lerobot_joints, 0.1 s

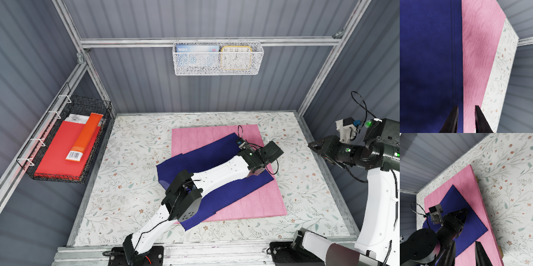R joints -26 66 88 -76 -35 11, 260 -324 335, 68 32 -66, -19 -79 -58, 24. L joints -62 135 126 -43 -24 -89, 341 -192 142, 61 -30 -73, 36 -72 60, 20. Camera -111 73 882, 63 -2 -78, -3 -100 0
{"right_j1.pos": -25.9, "right_j2.pos": 66.3, "right_j3.pos": 87.5, "right_j4.pos": -76.1, "right_j5.pos": -35.5, "right_j6.pos": 10.5, "right_grip.pos": 26, "left_j1.pos": -61.9, "left_j2.pos": 135.5, "left_j3.pos": 126.2, "left_j4.pos": -43.4, "left_j5.pos": -23.8, "left_j6.pos": -88.5, "left_grip.pos": 22}

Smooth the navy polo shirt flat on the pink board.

{"right_j1.pos": -25.9, "right_j2.pos": 66.3, "right_j3.pos": 87.5, "right_j4.pos": -76.1, "right_j5.pos": -35.5, "right_j6.pos": 10.5, "right_grip.pos": 25, "left_j1.pos": -62.3, "left_j2.pos": 134.2, "left_j3.pos": 125.8, "left_j4.pos": -44.1, "left_j5.pos": -24.1, "left_j6.pos": -88.7, "left_grip.pos": 23}
